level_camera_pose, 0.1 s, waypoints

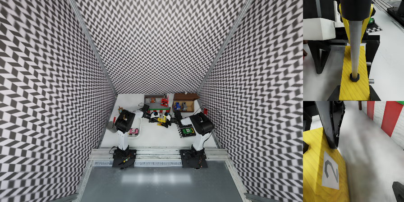R 123 871 430, -83 50 24, 34 13 93, 105. L 61 823 412, 89 41 -18, -19 0 -98, 34. Camera 896, -1 77 63, 100 1 0
R531718357417550524534513593105 L515706353589541482481500402034

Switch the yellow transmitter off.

R543714351417551524534511593105 L516706353589541482480500402060
